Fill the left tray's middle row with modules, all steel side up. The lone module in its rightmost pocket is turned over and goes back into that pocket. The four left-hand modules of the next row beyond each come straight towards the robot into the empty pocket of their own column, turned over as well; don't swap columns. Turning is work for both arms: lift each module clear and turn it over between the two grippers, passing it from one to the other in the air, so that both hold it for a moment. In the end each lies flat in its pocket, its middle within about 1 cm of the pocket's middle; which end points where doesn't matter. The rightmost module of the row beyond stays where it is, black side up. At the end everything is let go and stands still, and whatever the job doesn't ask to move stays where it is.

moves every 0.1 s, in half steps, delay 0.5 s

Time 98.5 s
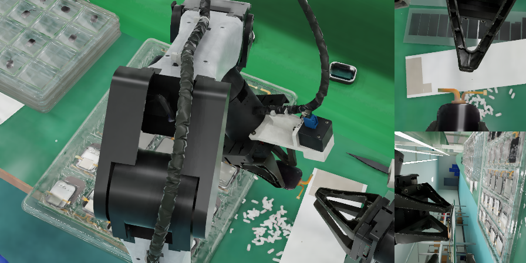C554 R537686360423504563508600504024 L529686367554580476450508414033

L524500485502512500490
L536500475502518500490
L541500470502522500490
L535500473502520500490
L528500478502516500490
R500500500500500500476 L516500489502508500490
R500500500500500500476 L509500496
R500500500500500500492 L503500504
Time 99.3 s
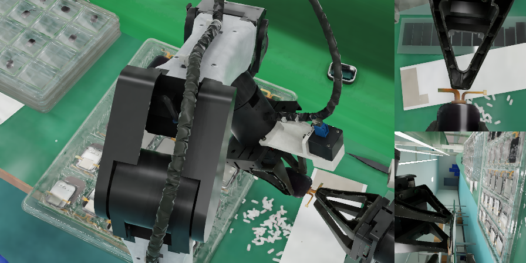C554 R537686360423504563508600504024 L533686363552580471442508419033

L503500504
L503500504
L501500504
L501500504
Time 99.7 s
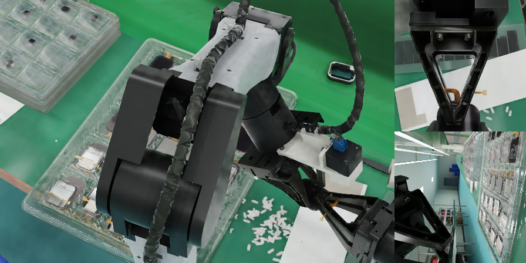C554 R537686360423504563508600504002 L537686360550580467436508423033

L501500506
L501500506
L499500506
L497500507500498498519
L496500509500496498519
R500498500532498473499 L489500514500492500514
R500498500561496449499 L479500520500488500500
R500498500595496422499 L472500524498484500500
R500496500615494408499 L470500524498484500500
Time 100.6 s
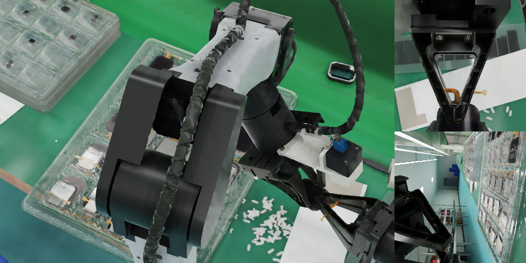C554 R537686360423504563508600504002 L537686360550580467436508423037

R500494500627494398499 L470500524498484500500
R500494500634494392499 L472500522498484500500
R500494500637494390499 L478500514498488500500
R500494500637494390499 L487500509498494500500
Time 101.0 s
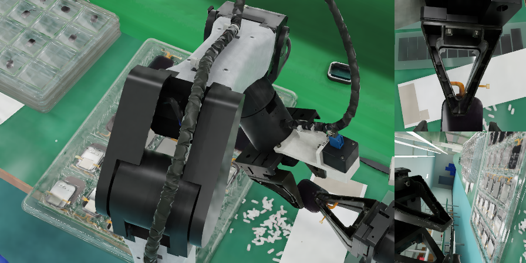C554 R537687360423505563530591529002 L534686363552580471441509420051

R500494500639494389499 L494500503
R500494500639494389499 L496500501
R500494500639494389499 L496500501
R500496500637494390499 L496500501
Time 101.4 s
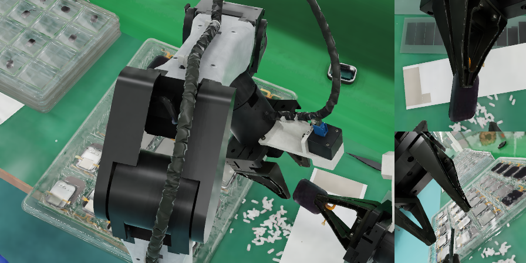C554 R537687360423505563558544568002 L531686366554580475446509416051

R500498500637494390499 L503502495498504500500
R500498500636494390499 L512502489498510500500
R500498500618494406499 L519504482498512502500
R500498500595496422499 L522504479498514502500
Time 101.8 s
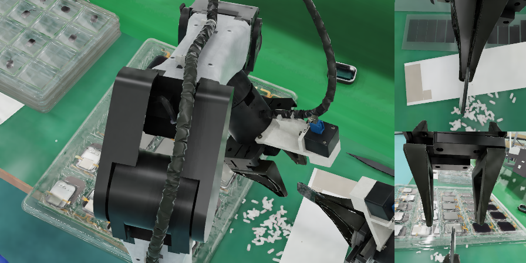C554 R537686360423504563555454570002 L531686366554580475447509416051

R500498500572496441499 L521504482498512502500
R500498500556496454499 L515504485498510502500
R500498500535498471499 L514506487498508502500
R500498500519498484499 L516506487498510502500
